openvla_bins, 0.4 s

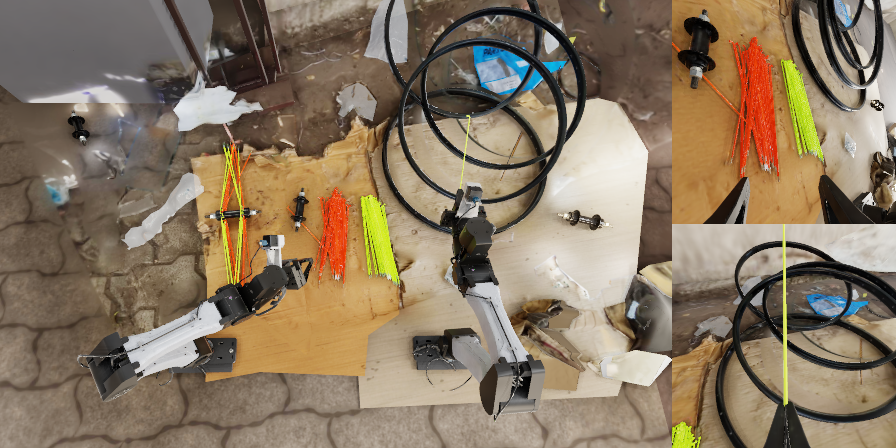R 330 -81 995, 8 -84 54, 100 8 -4, 2. L -92 103 1008, 54 -38 75, 79 -8 -61, 53. Camera 1170, 2 -31 -95

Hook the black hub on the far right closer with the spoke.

35 116 125 128 23 121 0 138 97 126 117 166 71 157
